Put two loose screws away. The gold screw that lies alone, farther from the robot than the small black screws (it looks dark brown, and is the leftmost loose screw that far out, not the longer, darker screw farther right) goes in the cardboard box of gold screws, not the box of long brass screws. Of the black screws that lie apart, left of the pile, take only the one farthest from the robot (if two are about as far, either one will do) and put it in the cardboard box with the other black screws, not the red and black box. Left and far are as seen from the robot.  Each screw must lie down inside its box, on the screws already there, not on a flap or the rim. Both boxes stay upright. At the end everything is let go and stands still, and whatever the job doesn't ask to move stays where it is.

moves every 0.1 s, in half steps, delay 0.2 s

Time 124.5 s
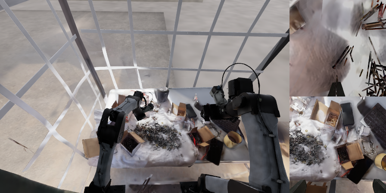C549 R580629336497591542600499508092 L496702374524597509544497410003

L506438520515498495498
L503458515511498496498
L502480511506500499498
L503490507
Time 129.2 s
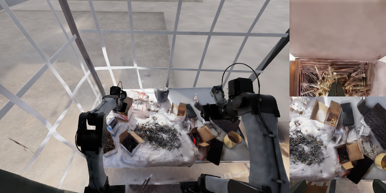C549 R580629336497591542600499508092 L459690386511591539596500473003

L500504500
hold
hold
hold
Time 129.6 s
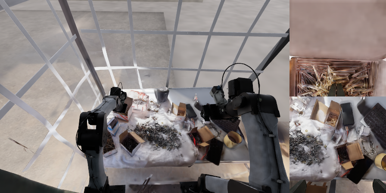C549 R580629336497591542600499508092 L459692386511592538596500473003

hold
L502498500500500500518
L502498500500500500518
L502498500500500500512
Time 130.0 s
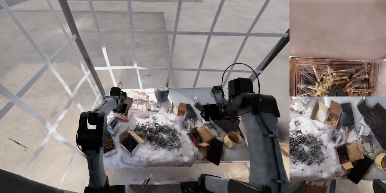C549 R580629336497591542600499508092 L459692386511592538596500473007

hold
hold
hold
L499466485503484496500
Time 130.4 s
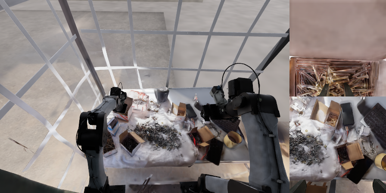C549 R580629336497591542600499508092 L459692386511592538596500473020

L496434471503468495500
L499418455504456493500
L505398456510448492500
L515406458512446492500
L524428454510444492500
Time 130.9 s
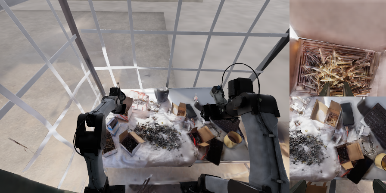C549 R580629336497591542600499508092 L457686380506592538600497492020

L525450450508444491500
L525460450506442491500
L524464452508440491500
L525466456510440492500
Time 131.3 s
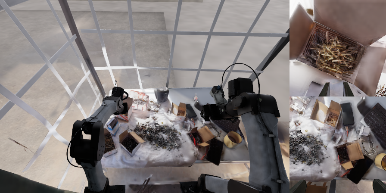C549 R580629336497591542600499508092 L461680373499592540598494518020

L527474459510440492500
L527480461510440492500
L530488465510438492500
L531494470509438494500
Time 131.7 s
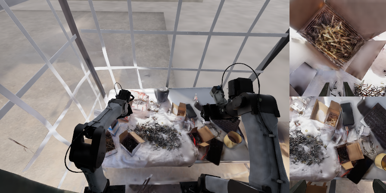C549 R580629336497591542600499508092 L466679367491592539589490544020

L534504476509438494500
L534516485509442494500
L524518493507454495500
L520516502507464497500
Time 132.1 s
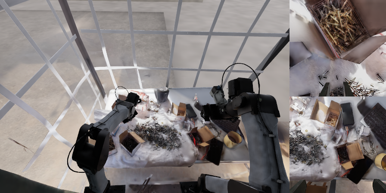C549 R580629336497591542600499508092 L472681362483591537573487567020

L518508510509472498500
L522504513509478498500
L522502511507482497500
L520500512506486499500
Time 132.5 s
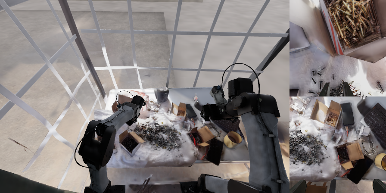C549 R580629336497591542600499508092 L474687362478592534560486578020

L520498510506488499500
L519498508506490501500
L519498508506492501500
L517496508506492501500
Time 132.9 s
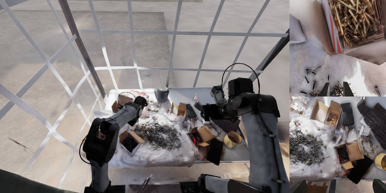C549 R580629336497591542600499508092 L476689363477592533554484583020

L515492507506496501500
L513488507
L511486508
L509486508
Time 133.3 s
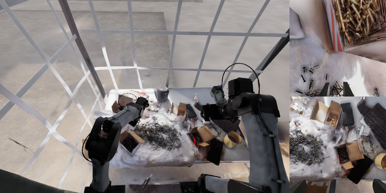C549 R580629336497591542600499508092 L477690363476592532551484584020

L511486508
L507488504
L504494501
hold
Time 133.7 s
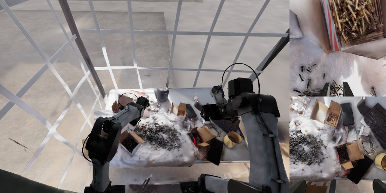C549 R580629336497591542600499508092 L478689364476591534552482584020

hold
hold
hold
L497522493493500503500
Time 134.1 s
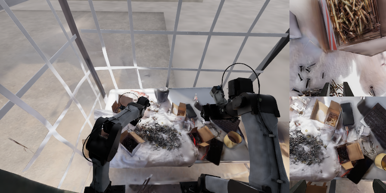C549 R580629336497591542600499508092 L478689364475591534552482584020

L496540489487500505500
L495554485482500507500
L497544487487500505500
L498534491489500504500
L498528491491500502500
L498530491491500502500
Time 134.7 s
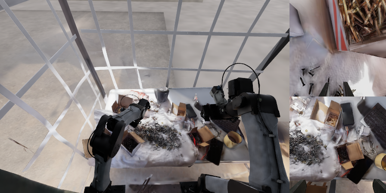C549 R580629336497591542600499508092 L477696362472592527552491585020

L496528491491500502500
L498520491494500501500
L498520491494500501500
L498522491494500501500
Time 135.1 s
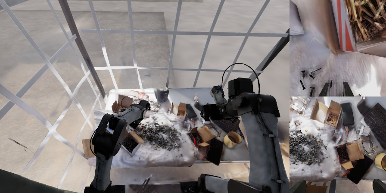C549 R580629336497591542600499508092 L477699361471592524552494585020

L496526489491500502500
L496528489491500502500
L498522489494500501500
L499514494
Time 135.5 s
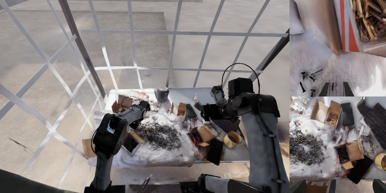C549 R580629336497591542600499508092 L476701360470593522552497585020

L499510494
L499510494
L499510494
L499510494
L499510494
L499510494
L499508494
L499506494
